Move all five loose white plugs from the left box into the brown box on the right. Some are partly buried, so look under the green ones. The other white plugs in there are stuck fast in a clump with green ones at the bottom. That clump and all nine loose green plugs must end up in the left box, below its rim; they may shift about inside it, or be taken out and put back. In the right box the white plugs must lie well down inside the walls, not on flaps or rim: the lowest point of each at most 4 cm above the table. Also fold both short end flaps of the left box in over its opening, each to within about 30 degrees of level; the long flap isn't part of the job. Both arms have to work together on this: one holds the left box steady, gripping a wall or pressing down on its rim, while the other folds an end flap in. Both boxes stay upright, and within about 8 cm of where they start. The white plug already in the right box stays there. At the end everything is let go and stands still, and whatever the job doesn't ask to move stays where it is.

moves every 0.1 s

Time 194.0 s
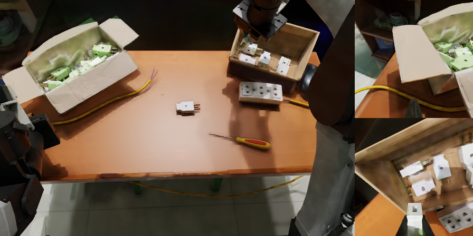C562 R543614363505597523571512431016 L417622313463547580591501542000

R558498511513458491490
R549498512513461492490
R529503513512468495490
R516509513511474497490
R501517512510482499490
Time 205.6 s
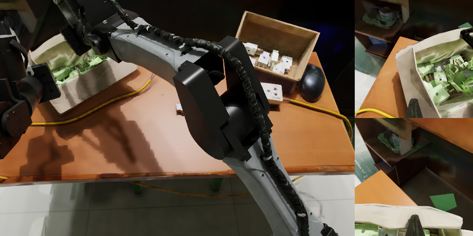C562 R434614369441555559570497572000 L423609330469561573592501538000

R500506498 L514511510493496496500
R500506498 L512514508493496497500
R500506498 L506508504496497498500
R500506498 L502500502498497499500
R500506498 L502499500
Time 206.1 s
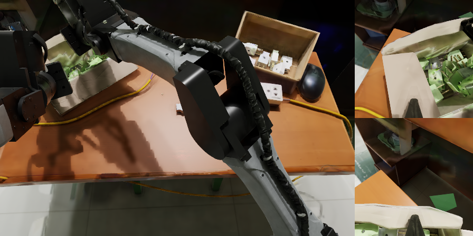C562 R434614369441555559570497572000 L426613332470566568592501540000

R500506498 L502499500
R500506498 L502498500
R500506498 L502498500
R500506498 L502498500
R500506498
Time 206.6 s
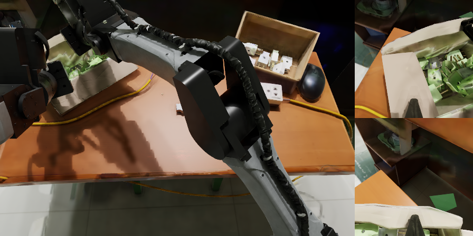C562 R434614369441555559570497572000 L426613332469567567591500541000

R500506498
R500506498
R500506498
R500506498
R500506498
R501494499500500501500 L498487500504500501500
R502482500502500502500 L497475499508500501500
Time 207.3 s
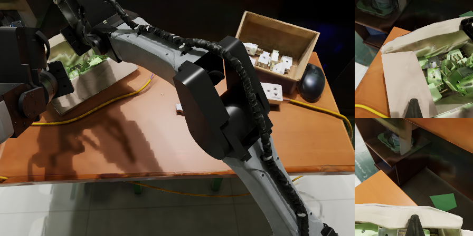C562 R434614369441555559570497572000 L426613332470568567591500541000

R503470501503500504500 L496463499512500502500
R503458503505500505500 L496454499515500503500
R505446506507500507500 L495459502512500502500
R504425514512501511500 L494467505508501502500
R508403522517502515500 L494477509500502500500
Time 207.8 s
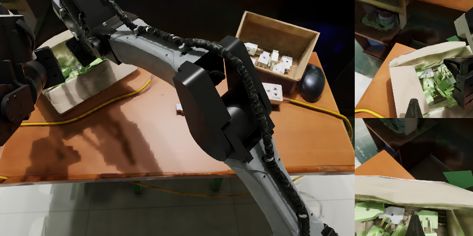C562 R437621362445567550567500574000 L426600333469559575591496541000

R514392525519503516500 L495485511494503498500
R518385525520504517500 L495493513490504497500
R523383528521504517500 L496503511487505496500
R530392527521503517500 L498508508485505496500
R534402523520502516500 L498506508485505495500
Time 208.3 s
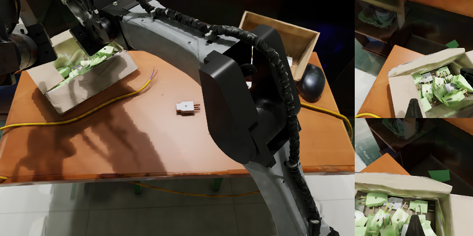C562 R445610360444567548566502575000 L424596339473568568592497540000

R538413520520500516500 L498504508485506495500
R536415520521498517500 L497504508485506495500
R534415520523497517500 L498505506485506495500
R532413522525497518500 L499507506485505495500
R531412522526496518500 L499507505485505495500
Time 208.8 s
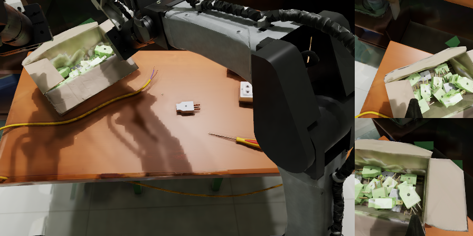C562 R461611356442570542564506577000 L423596345478579558593499536000

R531413522526496518500 L498506505485505494500
R532415522526496517500 L497506505484505494500
R532417521526496516500 L496506504484505494500
R532422520526495515500 L497507503484505494500
R531425520527495515500 L498508501483505494500
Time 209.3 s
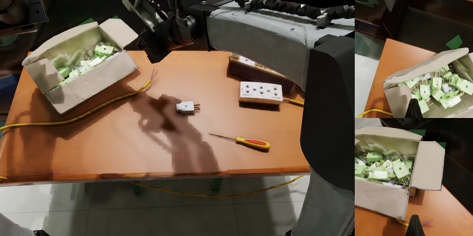C562 R477609352435567537558512581000 L422595352485589544594500533000

R525435522527496514500 L498507501483505494500
R518442525527496513500 L498507501483505493500
R504455529527498512500 L498511499482505493500
R495464533527499511500 L498514497480505493500
R488475537527501510500 L499521493484504494500
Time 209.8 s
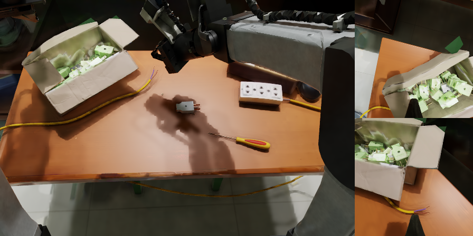C562 R483614350431564534554513583000 L421596359491595530596500529000

R484484542526502510500 L500527489488503495500
R482490542525502510500 L500529484491502496500
R481489543525503510500 L499527490495502496500
R482478546526504510500 L498515496499501497500
R483469549526505510500 L497502501503501498500
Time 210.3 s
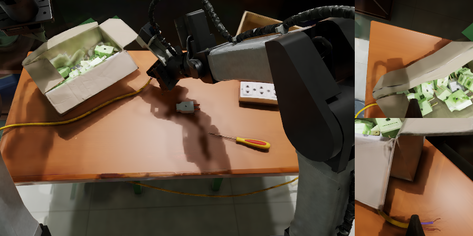C562 R478633350430564532551513585000 L421607355494598518596501528000

R487456548526505510500 L497495502504501498500
R491447546525506511500 L497495500503501498500
R493441546525506511500 L498495498502501498500
R494440545524506510500 L497495498
R495442543523506510500 L498495498
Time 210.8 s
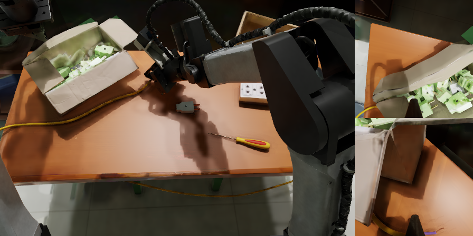C562 R477635352430563534551511585000 L421607355495598520596500527000

R495443542523506510500 L499494499
R495445539522505509500 L501495499
R495451532519503508500 L501497500
R497460524516502507500
R498468517513501506500
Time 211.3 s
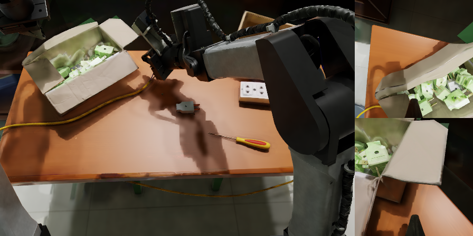C562 R476626360428555544554503584000 L421605355496598522596498527000

R498476511510501505500
R497483506507500503500
R498490503504500502500
R499497500
hold
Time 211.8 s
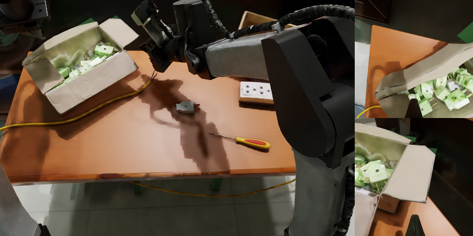C562 R475620362427548548554498584000 L421605355496598522596498527000

R500503498
R500504498
R500504498
R500504498
R500504498
R500504498
R500504498
R500504498
R495507502 L500510500
R491512505499499501500 L500518500500499499500
R486515510 L499524501
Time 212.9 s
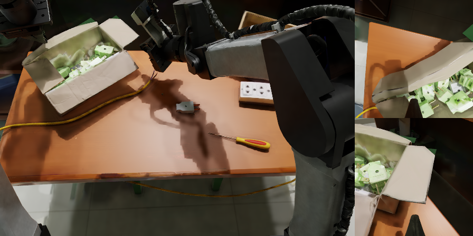C562 R475621363427548549555499584000 L421610354496598519596499527000

R482519513 L499522503
R480520513499499502500 L498513506504499499500
R480519511 L498508506504499499500
R485514509 L499507505504499499500
R490509507 L499510503503499500500
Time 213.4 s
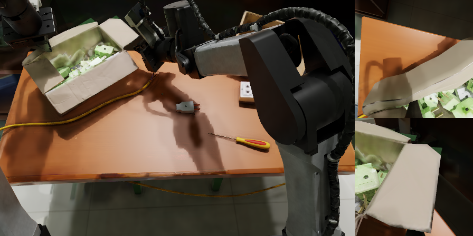C562 R470625366426547547554501584000 L421614354497598519596498527000

R494507505 L499510503
R495506505 L499510503
R495507505 L499510503
R495507505 L499510503
R496507503 L499510503
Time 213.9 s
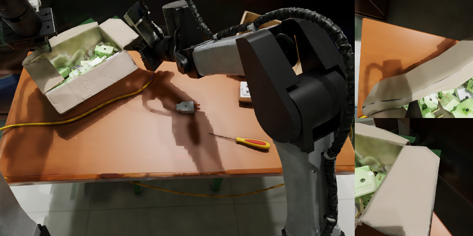C562 R469626367426546548554500584000 L421614354496598521596498527000

R497506500 L499510503
R498503500 L499510503
L499510503
L499510503
L499509503
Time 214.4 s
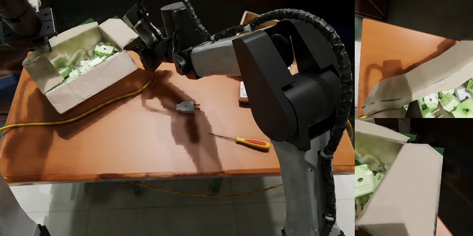C562 R468627367425547548554500584000 L421614354496598521596498527000

L499510503
L499510503
L499510503
R501492500498500498500 L499509503
R501482500497500497500 L499510503
R501475499496500495500 L499509503
R502470497496500494500 L499509503
R501465494496500494500 L499510503
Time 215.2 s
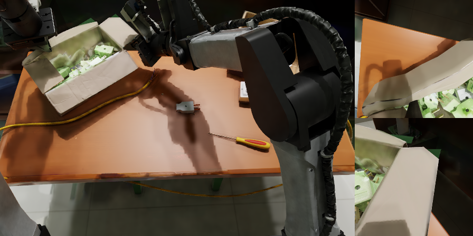C562 R468624369428552546555503584000 L421614354496598521596498527000

R499457492498499494500 L499509502
R496454489499499495500 L500509502
R494455487500499496500 L500509501
R491461482499499495500 L501509500
R488467480499499495500 L501509500
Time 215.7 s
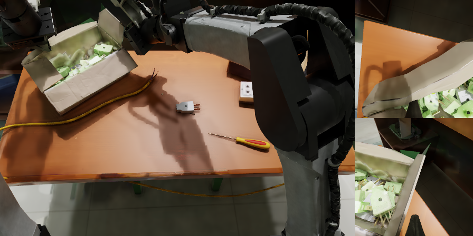C562 R464614367431557544555502584000 L420614354496597522596498527000

R486475477498499494500 L501509500
R485480476497499494500 L501509500
R487487477497500493500 L501509500
R488492477496500493500 L501509500
R488501477495500493500 L501509500
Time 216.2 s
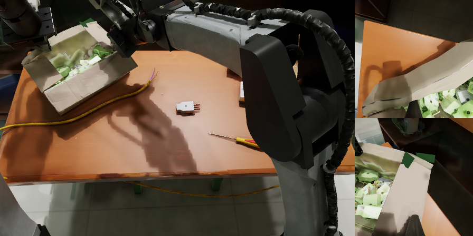C562 R458612361435563543554499584000 L420614354496597522596498527000

R490508479494500493500 L501509500
R497507486496500495500 L501509500
R503506493496501496500 L501509500
R506506496497501497500 L501509500
R506505497497501497500 L501509500
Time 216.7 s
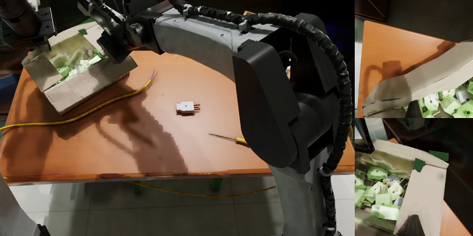C562 R454613357437566540553499585000 L420614354496597522596498527000

R505504497497501498500 L501509500
R505504497498501498500 L501509500
R504503498 L501509500
R504502498 L501509500
R504502498 L501509500
R503502498 L501509500
R503502497 L501509500
R502502497 L501509500
R502502497 L501509500
R502502498 L501509500
R502502498 L501509500
R502501498 L500509500
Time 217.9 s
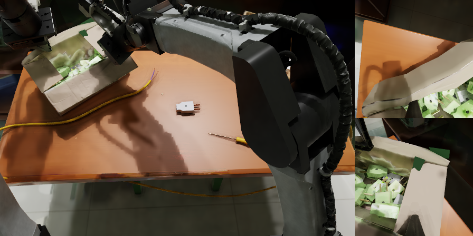C562 R455614356438567540554500584000 L420614354496597522596497527000

R501501498 L500509501
L500509501
L500509501
L500509501
R503488501501500502500 L498498500502500500500
R505478503503500503500 L495486498505500501500
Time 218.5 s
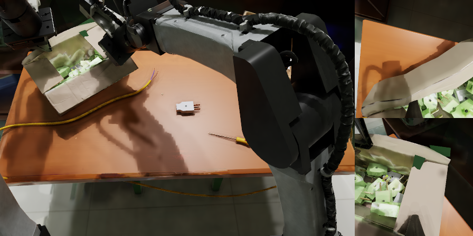C562 R456614355439569539554500584000 L421614354497597523596497527000

R505467505505500505500 L493475496507500501500
R505456509508499507500 L491464495509500502500
R505448511510499509514 L490454490510500502514
R504445510511499509507 L492445487512501503510
R507450500510498508524 L495443480510501503538
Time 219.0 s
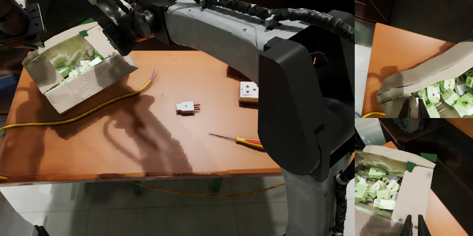C562 R459606356438566542556499583010 L418609352496596528596496529011

R511456492508497506519 L497448473507502502530
R516461486506497505537 L498455467504502501540
R518460485506497505525 L498461460501502501532
R519462484506497505538 L500465462500502500540
R518463484506496505526 L502467465500502500525
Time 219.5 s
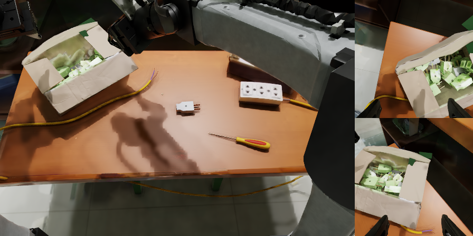C562 R469595349437564544557499582072 L415596342493594534595496530086

R514466486506496505528 L503474474500503500511
R512470489506496504516 L504481481
R505477494505496504508 L504485486
R499483499505496503500 L504486489
R496486502505496503500 L504486490
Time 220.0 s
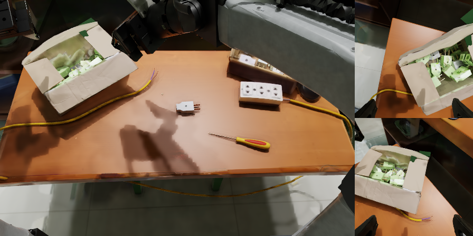C562 R474590345436563544556499583093 L415593339494594533596496529092

R495487503505497503500 L503486490
R495486504505497504500 L503485492
R494486504505497504500 L502487495
R495486504505497504500 L501492498
R496487505505498504500 L500496501
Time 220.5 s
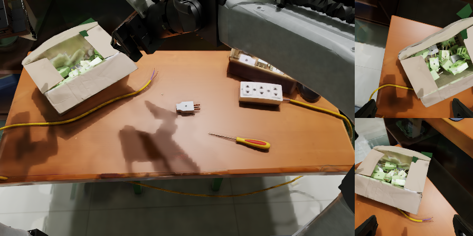C562 R473589345435562543554498584093 L416590336495594533596496527092

R497488504504499503500 L499497503
R498491503503500502500 L499498503
R498493502 L499499503
R499494501 L499501502
R499495501 L499501501
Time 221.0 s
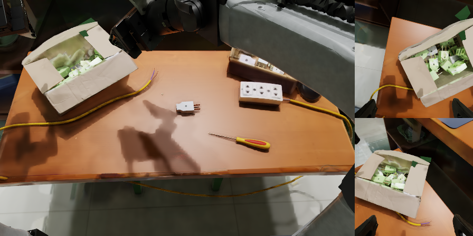C562 R473588346433560545554497584093 L416589337494594534596496527092

R499496500 L499501501
R499496500
R500497500
hold
hold
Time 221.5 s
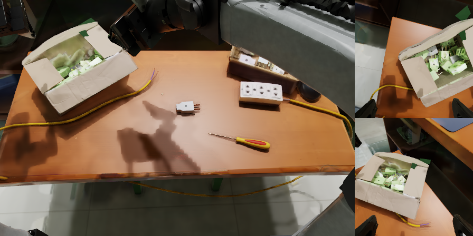C562 R473586346433559545554497584093 L416589337494594534596496527092

hold
R500502500
R501502500
R501502500
R501502500
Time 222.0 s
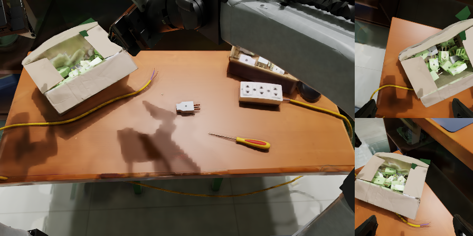C562 R473586346433559545554497584093 L416589337494594534596496527092

R500502500
R501502500
R501502500
R501502500
R500502500
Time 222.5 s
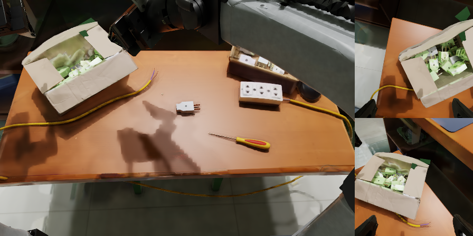C562 R473586346433559545554497584093 L416589337494594534596496527092

R500502500
hold
hold
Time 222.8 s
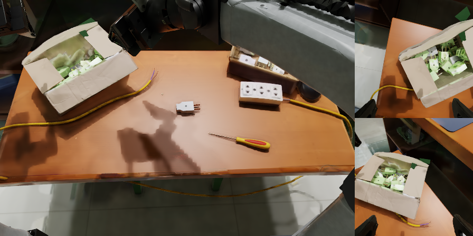C562 R473586346433559545554497584093 L416589337494594534596496527092

done
